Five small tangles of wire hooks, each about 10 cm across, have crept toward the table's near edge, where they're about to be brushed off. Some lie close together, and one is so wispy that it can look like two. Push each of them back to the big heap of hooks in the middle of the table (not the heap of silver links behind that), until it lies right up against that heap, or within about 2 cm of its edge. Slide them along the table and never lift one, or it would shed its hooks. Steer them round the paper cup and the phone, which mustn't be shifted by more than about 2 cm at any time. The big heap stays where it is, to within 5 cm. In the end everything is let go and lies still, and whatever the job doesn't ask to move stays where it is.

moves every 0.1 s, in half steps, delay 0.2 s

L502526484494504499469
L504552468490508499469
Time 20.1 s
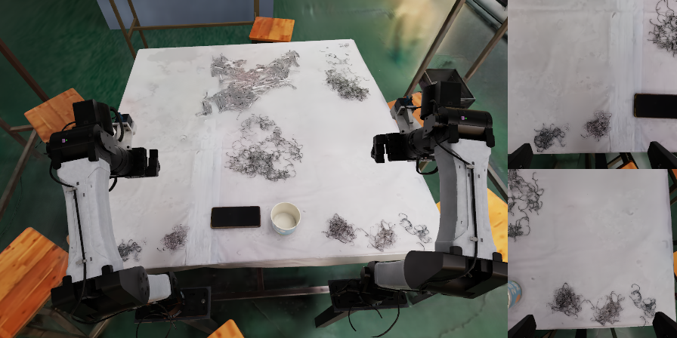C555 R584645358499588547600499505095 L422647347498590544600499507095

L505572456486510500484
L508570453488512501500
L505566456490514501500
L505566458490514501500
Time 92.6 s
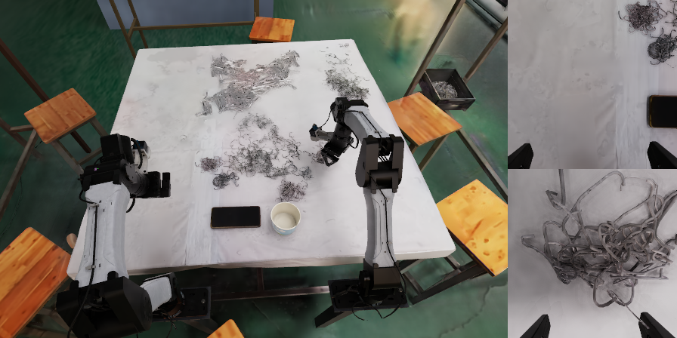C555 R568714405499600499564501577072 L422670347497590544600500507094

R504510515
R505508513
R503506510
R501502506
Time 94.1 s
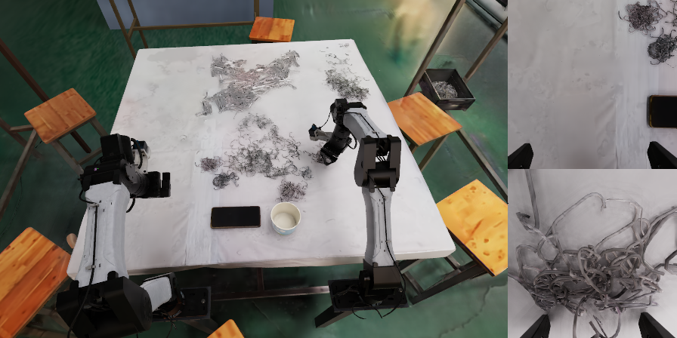C555 R568718410497600503563500577072 L422670347497590544600500507094

R472526513507500511500
R466524518508500515500
R463522524510500517500
R459522525510500517500
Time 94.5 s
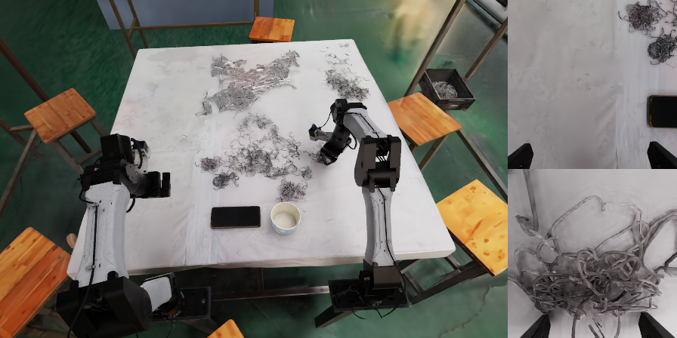C555 R568718410495600504563500577072 L422670347497590544600500507094

R468522518507500513500
R470522513505500511500
R471522511505500509500
R469520510505502509500
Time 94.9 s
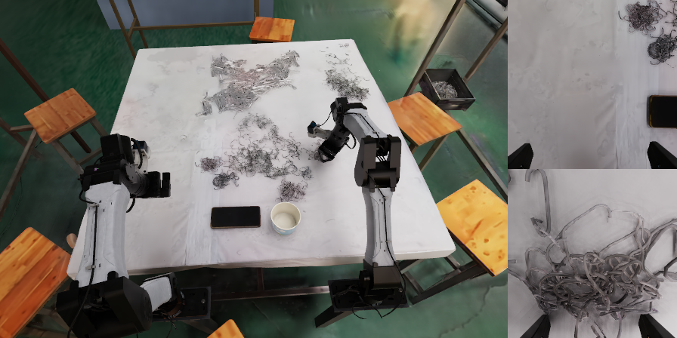C555 R565718414489599509563500578072 L422670347497590544600500507094

R469520510503502508500
R467524510503502508500
R471524505501500506500
R476526501
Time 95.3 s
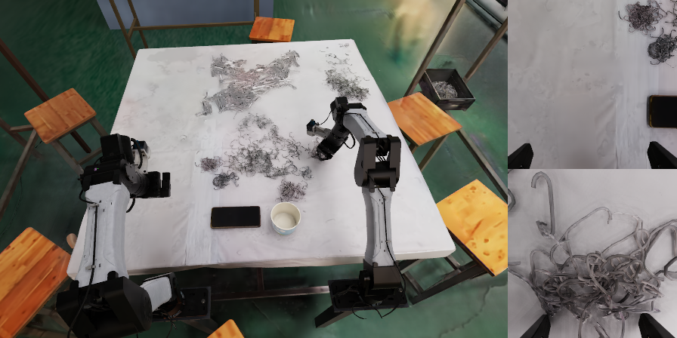C555 R563718416485598512563500577072 L422670347497590544600500507094

R480526498
R480526496
R500500500500500500500
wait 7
R511492489500500500508
R522482480500500500508
R532444464502512502505
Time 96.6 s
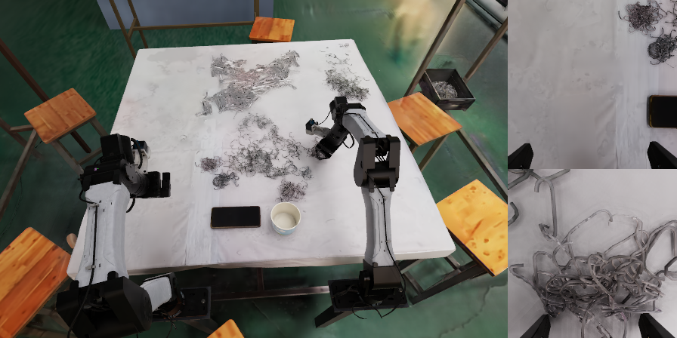C555 R562718417485598514563499577075 L422670347497590544600500507094

R539406446504520504500
R543380423507534507500
R546362417517544508500
R541364408523550511515
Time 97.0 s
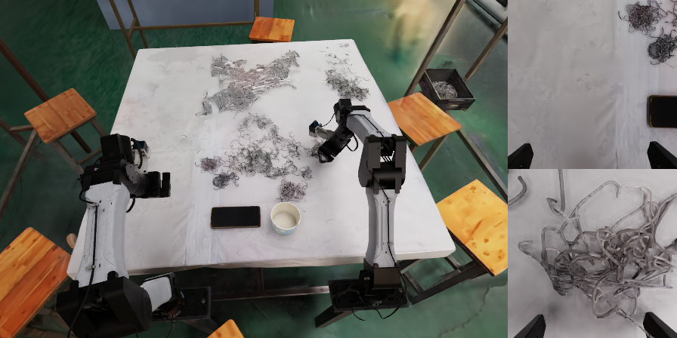C555 R566714409484598512568502573080 L422670347497590544600500507094

R537376412525554509515
R535390411525554509508
R537400412525556509500
R539402408525556507500
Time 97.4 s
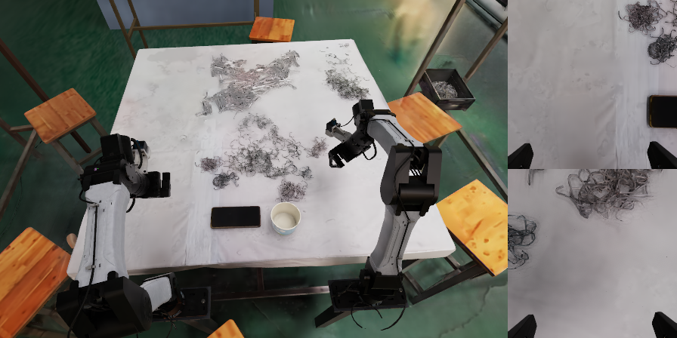C555 R572697391484596523584501555094 L422670347497590544600500507094

R541402406525556507500
R543402404524556505500
R546408401522558503500
R547414391518552500500
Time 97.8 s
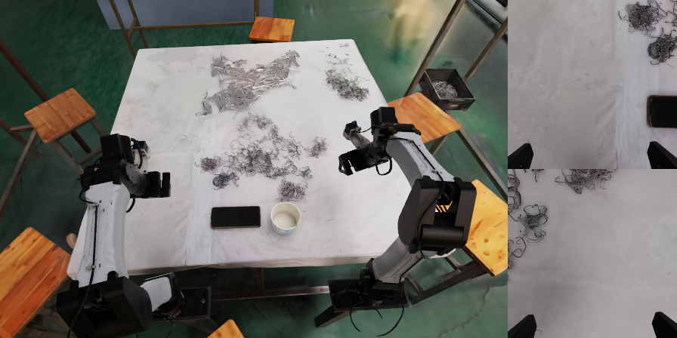C555 R576684376487592536595501532094 L422670347497590544600500507094

R548420381512548497500
R537448412506534497500
R525476444500522496500
R516502470494514497500
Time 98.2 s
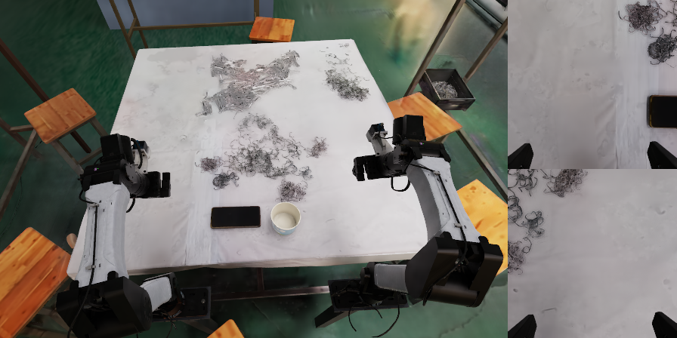C555 R582669362495587549599500511094 L422670347497590544600500507094

R514508480494510497500
R514504486496508496500
R514502487498508496500
R511498489500506496500
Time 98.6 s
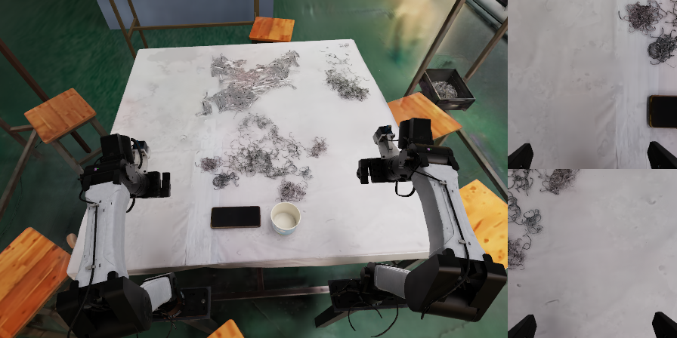C555 R582670359496588547600501507094 L422670347497590544600500507094

R507496491
R505492495
R500492498
hold
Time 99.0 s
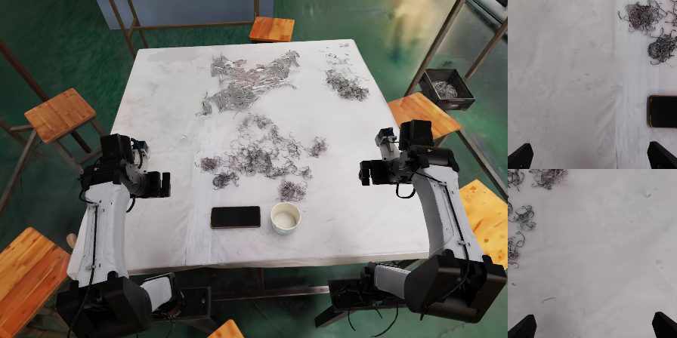C555 R584670358498589546600499505094 L422670347497590544600500507094

hold
hold
hold
hold
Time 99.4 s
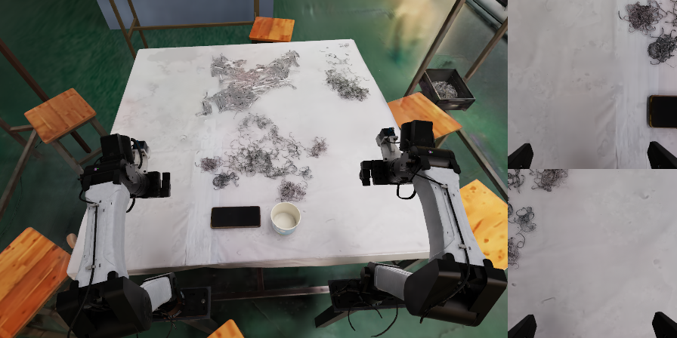C555 R584670358499588547600499505094 L422670347497590544600500507094

hold
hold
hold
hold
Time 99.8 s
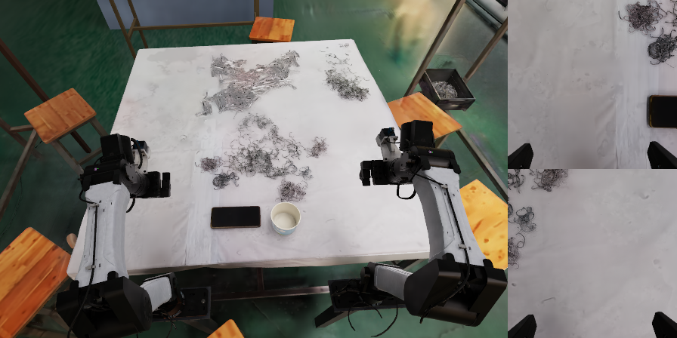C555 R584670358499588547600499505094 L422670347497590544600500507094

hold
hold
hold
hold
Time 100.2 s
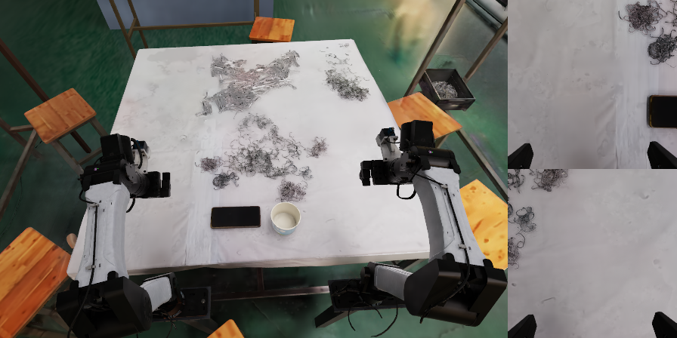C555 R584670358499588547600499505094 L422670347497590544600500507094

done
